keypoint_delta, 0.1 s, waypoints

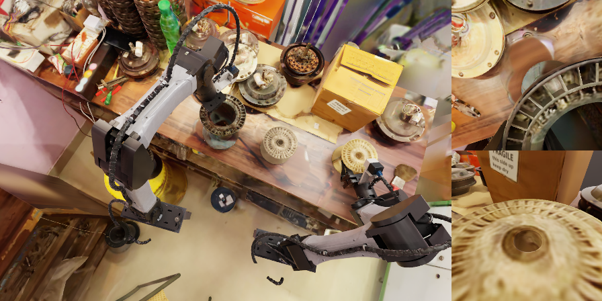R 452 791 191, -10 24 97, 100 0 10, 58. L -44 662 355, 12 98 15, 66 3 -75, 34. Camera 820, 0 96 28, 100 0 0

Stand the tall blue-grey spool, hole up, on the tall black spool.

R497504498543503503462503494 L471458496496494534541497482
